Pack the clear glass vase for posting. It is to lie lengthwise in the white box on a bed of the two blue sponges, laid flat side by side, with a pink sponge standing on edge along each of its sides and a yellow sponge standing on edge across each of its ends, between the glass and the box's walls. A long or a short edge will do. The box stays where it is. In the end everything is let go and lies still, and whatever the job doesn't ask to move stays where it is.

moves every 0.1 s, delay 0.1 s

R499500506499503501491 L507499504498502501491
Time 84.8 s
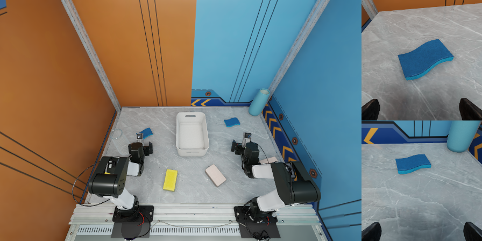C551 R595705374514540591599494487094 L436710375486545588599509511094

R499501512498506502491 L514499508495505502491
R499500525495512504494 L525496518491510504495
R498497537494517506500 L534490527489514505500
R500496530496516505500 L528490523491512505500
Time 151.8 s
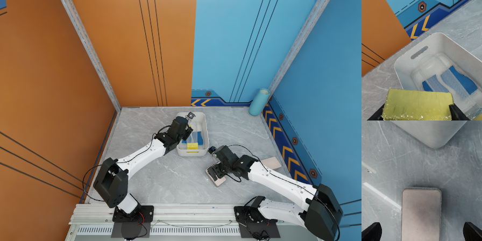C551 R546702330476591533582500558093 L506668380527550583585529455058

L511461535510476470500
L511464535510477470500
L510466532510478471500
L507467525510482476500
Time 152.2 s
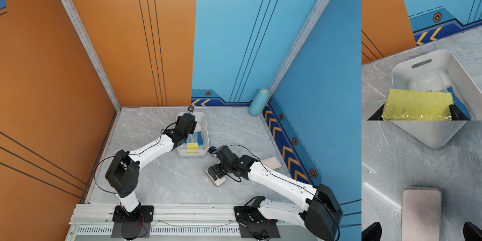C551 R546702330476591533582500558093 L510667388519545587595513472058

L505468522510484479500
L505468520510486481500
L505468519510487482500
L505471517510489484500
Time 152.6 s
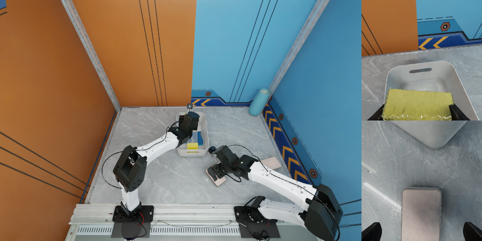C551 R546702330476591533582500558093 L512667393513542590599498487058

L504472515509490486500
L504472515509491486500
L504471515509491487500
L504472514509491488500
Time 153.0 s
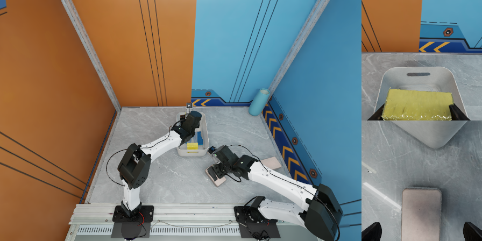C551 R546702330476591533581500558093 L514668396509541591599489495058

L503473512509493490500
L501473509508495492500
L500473507508496494500
L500472507508496494500
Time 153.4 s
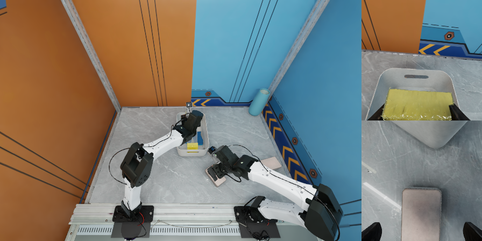C551 R546702330476591533581500558093 L515668398507540592599484499058

L500472507508497495500
L500472507508497495500
L500475506508498496500
L500483504506498497500
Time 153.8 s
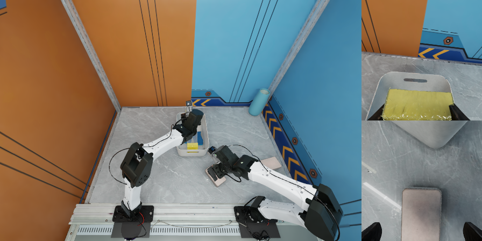C551 R546702330476591533581500558093 L515665399507537593598482500058

L500490502503499498500
L500495501
L500497500
hold
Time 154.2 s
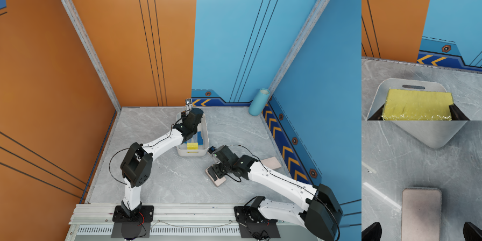C551 R546702330476591533581500558093 L515661400506532594598478501058

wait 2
R500505500500501500500 L500501504
R499511501 L500501510
R498522502500503500500 L501501520
R496529504501504500500 L503506529
R495532505502504501500 L501511535498501503500
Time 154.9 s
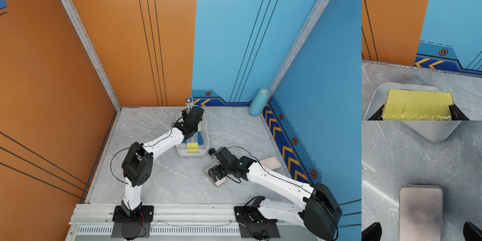C551 R547707329478592531582500558093 L516658403507530595597476501058

R494529507503504502500 L498515535497501504500
R493522509505503503500 L499515531496502504500
R493518511505503503500 L500513529496503503500
R493511510505502503500 L500511526496503503500
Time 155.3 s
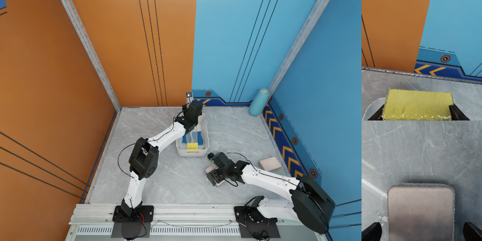C551 R547718327479593530583501556093 L516659414506529595597477501058

R494507510505502503500 L500513525496502503500
R495502508504502502500 L500517520496502503500
R496500507503502501500 L499521517496502503500
R498499506503502501500 L498531511495502503500
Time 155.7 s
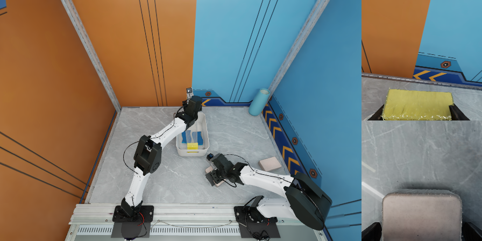C551 R546721329477592531583501556093 L517658421506529596597477501058

R498499505502502500500 L498537508496502503500
R498499505502502500500 L498544505497501502500
R499499504502502500500 L498552504497501502500
R499499504 L498557503497501502500
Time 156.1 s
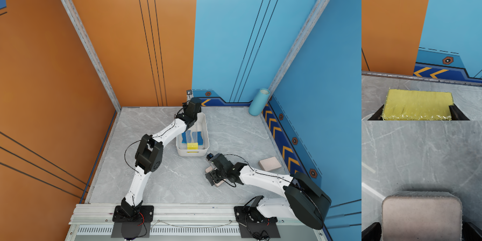C551 R546721329477592532583501556093 L517665422507531595598478500058

R499499503 L498555503
R499499502501501500462 L498552501
R499500501500501500462 L498547500
R500501500500500500479 L498543499
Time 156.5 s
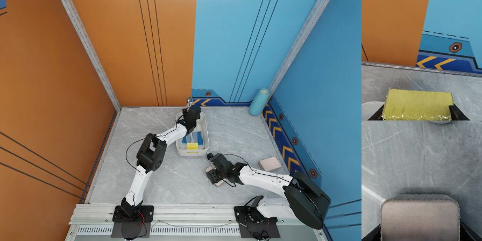C551 R546721330478591534584500555077 L517678422507533594598479500058

L499540498
L499537497
L499534497
R500500500500500500507 L498529498
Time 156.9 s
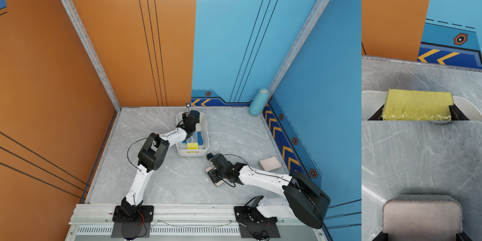C551 R546721330478591534584500555059 L516687421507532594598479500058

L498525499
R500496500 L498521499
R500491500 L498520499
R500478500500499501500 L497520498
